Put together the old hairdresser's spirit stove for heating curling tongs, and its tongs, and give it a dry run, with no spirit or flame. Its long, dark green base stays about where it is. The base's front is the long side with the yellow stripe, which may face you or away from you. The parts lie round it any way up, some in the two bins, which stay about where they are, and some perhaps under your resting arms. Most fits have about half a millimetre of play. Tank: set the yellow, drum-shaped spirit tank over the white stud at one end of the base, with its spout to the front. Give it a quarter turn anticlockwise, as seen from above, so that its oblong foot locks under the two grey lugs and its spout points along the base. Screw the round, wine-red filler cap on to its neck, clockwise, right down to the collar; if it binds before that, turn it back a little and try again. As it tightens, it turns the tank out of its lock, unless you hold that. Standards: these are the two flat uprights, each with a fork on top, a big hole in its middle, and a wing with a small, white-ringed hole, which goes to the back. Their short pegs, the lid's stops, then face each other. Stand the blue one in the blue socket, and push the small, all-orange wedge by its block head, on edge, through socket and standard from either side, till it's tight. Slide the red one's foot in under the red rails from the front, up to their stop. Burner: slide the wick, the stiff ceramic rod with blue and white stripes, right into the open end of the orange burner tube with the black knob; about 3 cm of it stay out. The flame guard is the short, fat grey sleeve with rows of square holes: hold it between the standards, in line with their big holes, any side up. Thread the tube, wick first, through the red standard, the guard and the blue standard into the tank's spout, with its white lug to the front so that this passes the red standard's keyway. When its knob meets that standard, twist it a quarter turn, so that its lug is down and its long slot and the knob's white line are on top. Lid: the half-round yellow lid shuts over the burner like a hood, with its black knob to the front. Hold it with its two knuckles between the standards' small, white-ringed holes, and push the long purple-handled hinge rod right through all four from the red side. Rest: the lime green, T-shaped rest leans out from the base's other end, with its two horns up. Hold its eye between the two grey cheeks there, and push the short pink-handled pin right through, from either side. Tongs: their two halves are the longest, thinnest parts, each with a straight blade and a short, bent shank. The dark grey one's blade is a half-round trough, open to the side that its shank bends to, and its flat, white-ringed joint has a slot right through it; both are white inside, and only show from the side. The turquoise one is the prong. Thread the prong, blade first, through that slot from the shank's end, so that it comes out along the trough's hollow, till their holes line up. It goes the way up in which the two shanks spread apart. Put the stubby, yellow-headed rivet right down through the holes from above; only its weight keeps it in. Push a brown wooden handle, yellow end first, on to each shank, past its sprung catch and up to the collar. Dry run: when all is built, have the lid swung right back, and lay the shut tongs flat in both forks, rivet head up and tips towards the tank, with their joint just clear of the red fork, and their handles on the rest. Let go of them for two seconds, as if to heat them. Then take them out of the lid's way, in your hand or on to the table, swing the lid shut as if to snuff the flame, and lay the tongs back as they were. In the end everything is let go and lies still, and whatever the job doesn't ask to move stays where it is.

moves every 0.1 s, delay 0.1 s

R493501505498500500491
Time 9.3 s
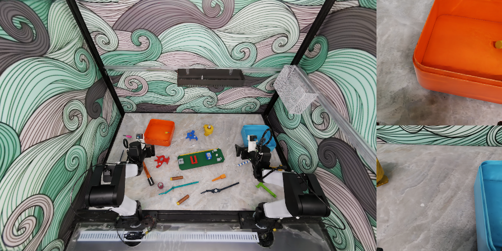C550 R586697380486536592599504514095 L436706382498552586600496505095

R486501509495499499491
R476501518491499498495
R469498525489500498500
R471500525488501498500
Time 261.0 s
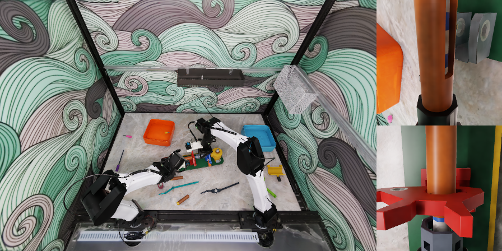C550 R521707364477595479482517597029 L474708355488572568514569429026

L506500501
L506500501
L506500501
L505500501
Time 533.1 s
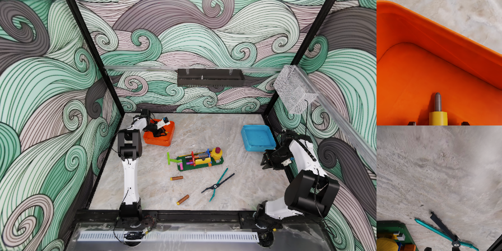C550 R601691340472596501510504401018 L463719418563574523535498406038

L500500500500500499462
L500500500499500499462
L500500500499500499485
L500500499499500499488
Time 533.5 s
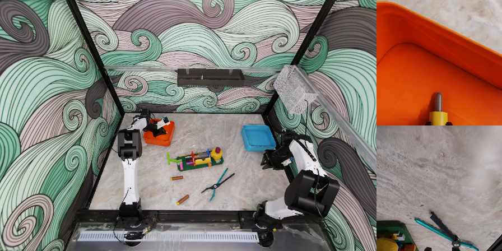C550 R601691340472596501510504401018 L463719418563574523535499406013

L500500498499500500488
L500501498499500499488
L500500498
L500501498
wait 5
L501500499
L501500499
L501500499
hold
hold
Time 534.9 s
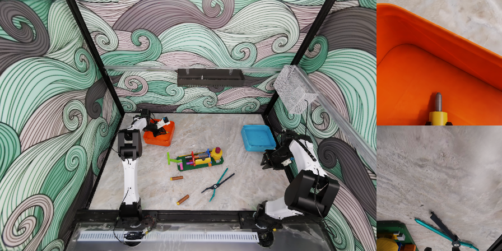C550 R601691340472596501510504401018 L463719418564574523535498406013

L500497499
L500493499
L499479496500500501490
L499465494501501502490
L500451489503502504490
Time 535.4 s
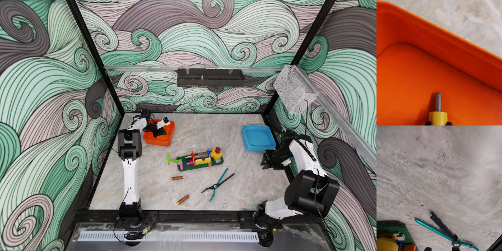C550 R601691340472596501510504401018 L464719416564574520535496406013

L500438486505504506490
L499430486508504507490
L501432482509506509490
L503440478508507511490
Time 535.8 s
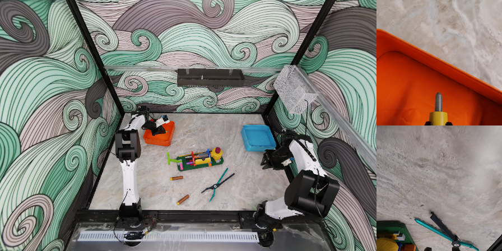C550 R601691340472596501510504401018 L464708412564575518532496405013

L504447474506507512490
L505451470506508513490
L505454468506508514490
L505455466506508515490
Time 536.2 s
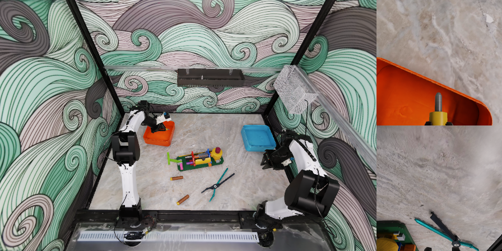C550 R601691340472596501510504401018 L467694405560578517525502403013

L507457465506509516490
L508459463507509516490
L508462462507509517490
L508464461507510517490
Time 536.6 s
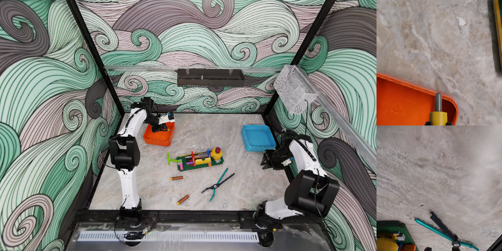C550 R601691340472596501510504401018 L471683395553584515514508401013

L509466463507510517490
L508469463507509517490
L509472462507509518490
L510473461508510519490
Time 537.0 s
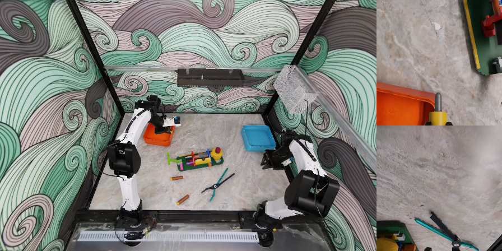C550 R601691340472596501510504401018 L478675384544589512500514401013

L509475464508509518490
L509479464508509518490
L509481464509509518490
L507484468509508517490
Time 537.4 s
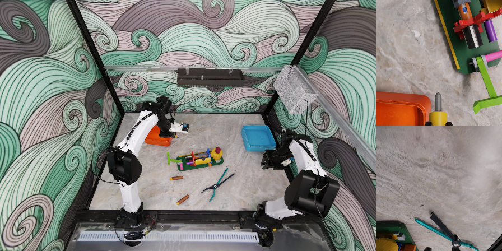C550 R601691340472596501510504401018 L485670372533594511485517403013

L509485469509508517490
L510486470510507518490
L509488472510506517490
L510489472510506516490
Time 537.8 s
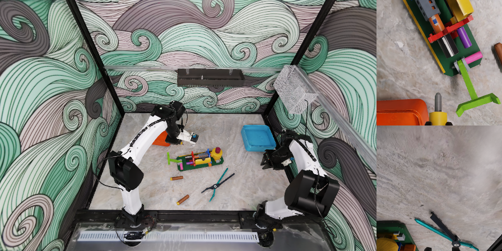C550 R601691340472596501510504401018 L494668361521597511468518407013

L509490473511505516490
L508491476511504515490
L511495476512505515490
L512498478512505515490
